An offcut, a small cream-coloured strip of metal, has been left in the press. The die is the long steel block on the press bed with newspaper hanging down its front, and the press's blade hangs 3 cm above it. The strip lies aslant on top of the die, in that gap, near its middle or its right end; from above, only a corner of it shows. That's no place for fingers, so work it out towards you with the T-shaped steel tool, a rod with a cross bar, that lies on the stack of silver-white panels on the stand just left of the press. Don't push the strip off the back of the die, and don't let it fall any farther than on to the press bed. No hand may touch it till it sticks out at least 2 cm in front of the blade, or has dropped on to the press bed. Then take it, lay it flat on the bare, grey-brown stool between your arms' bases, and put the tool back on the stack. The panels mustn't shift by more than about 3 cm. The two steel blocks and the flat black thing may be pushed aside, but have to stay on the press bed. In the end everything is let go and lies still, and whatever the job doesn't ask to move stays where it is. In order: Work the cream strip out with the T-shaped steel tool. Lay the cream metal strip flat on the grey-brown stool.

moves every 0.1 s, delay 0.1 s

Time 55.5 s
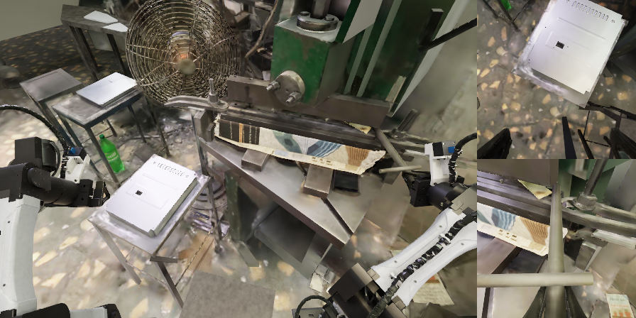C547 R603621347493543590600498509018 L396640344499588547600500501093

R488503495499497502490
R488503495499497502490
R487503494499497503490
R488503494499497503490
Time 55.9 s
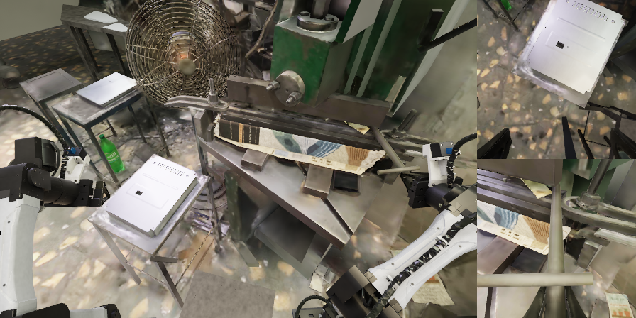C547 R602621346493543590600498509018 L396640344499588547600500501093

R486503494499497503490
R486503494500497503490
R487503495500497503490
R487503494500497503490
